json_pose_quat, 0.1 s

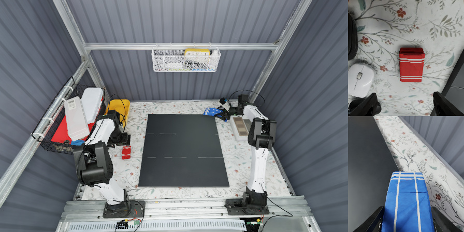R 570 -256 78, 39 74 -54, 90 -44 5, 61. L 307 363 94, 0 4 -100, 12 -99 -4, 78. Camera -113 67 887, 63 -2 -78, -2 -100 1
{"right": {"position": [0.570, -0.256, 0.078], "rotation": [0.235, -0.737, -0.477, -0.418], "gripper": 0.061}, "left": {"position": [0.307, 0.363, 0.094], "rotation": [0.022, -0.998, -0.059, -0.002], "gripper": 0.078}}

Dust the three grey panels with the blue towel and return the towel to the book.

{"right": {"position": [0.557, -0.240, 0.075], "rotation": [0.280, -0.718, -0.494, -0.403], "gripper": 0.055}}
